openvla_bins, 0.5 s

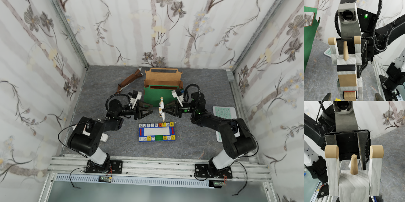R 67 41 872, -100 3 3, 1 -51 86, 25. L -7 43 861, 100 -7 -2, 3 58 -81, 46. Camera 974, 0 -50 -86

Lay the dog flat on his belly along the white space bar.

128 128 128 128 128 128 0 128 128 128 128 128 128 124
